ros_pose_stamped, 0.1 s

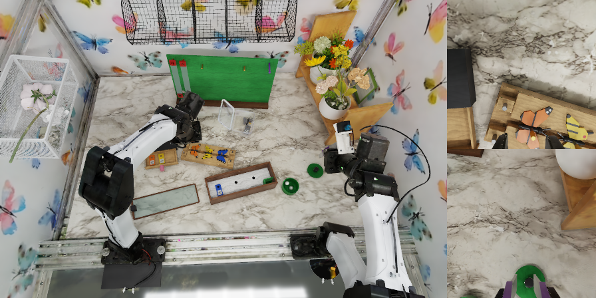R 259 -325 175, 70 6 -71, 8 -100 0, 31. L 369 128 95, 31 -3 -95, 9 -99 5, 29. Camera -91 16 901, 45 -1 -89, -3 -100 0
right_pose: {position: {x: 0.2594, y: -0.3249, z: 0.1751}, orientation: {x: -0.924, y: -0.039, z: -0.380, w: 0.017}}
right_gripper: {position: 0.0306}
left_pose: {position: {x: 0.3690, y: 0.1282, z: 0.0950}, orientation: {x: 0.986, y: 0.047, z: 0.157, w: 0.020}}
left_gripper: {position: 0.0293}

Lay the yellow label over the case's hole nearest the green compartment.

right_pose: {position: {x: 0.2593, y: -0.3248, z: 0.1748}, orientation: {x: -0.924, y: -0.039, z: -0.381, w: 0.017}}
right_gripper: {position: 0.0289}
left_pose: {position: {x: 0.3472, y: 0.1681, z: 0.0915}, orientation: {x: 0.993, y: 0.063, z: 0.099, w: 0.016}}
left_gripper: {position: 0.0286}
